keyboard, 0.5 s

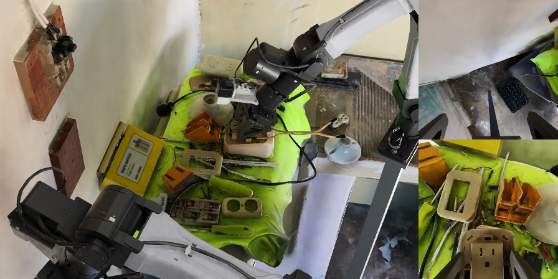R 71 1014 955, -56 83 -3, -7 -1 100, 53. L -204 795 445, -36 89 26, 54 -3 84, 92. Camera 1092, 0 74 67, 100 0 0

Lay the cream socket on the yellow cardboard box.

R> s1
